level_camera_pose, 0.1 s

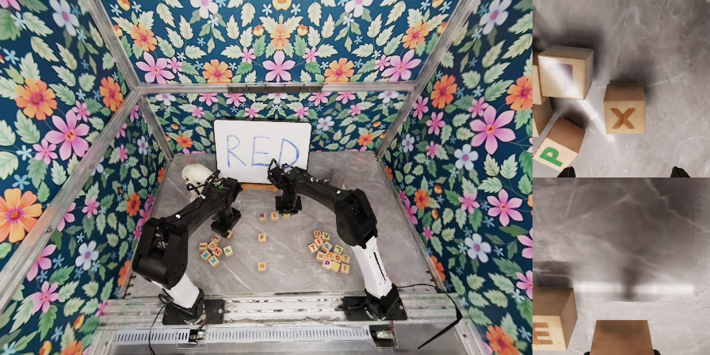R 84 821 450, -1 100 -1, 100 1 3, 29. L -151 796 365, -1 100 -3, 47 3 88, 55. Camera 875, 0 79 62, 100 0 0
R521705363499600499600501503029 L462699341499600497547503588055

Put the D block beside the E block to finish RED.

R521710363499600499600501502000 L462699342499600498545502589056
